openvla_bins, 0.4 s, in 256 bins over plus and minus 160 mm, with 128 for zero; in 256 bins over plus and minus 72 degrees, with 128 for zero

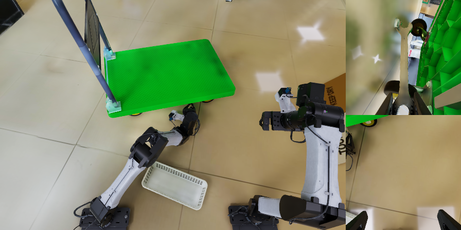R 385 30 735, -3 12 99, 100 3 2, 95. L 104 -50 1095, 16 -71 69, -19 -71 -68, 30. Camera 931, 1 -56 -83

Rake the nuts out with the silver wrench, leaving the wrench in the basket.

128 128 128 128 128 128 255 127 130 129 127 127 128 0
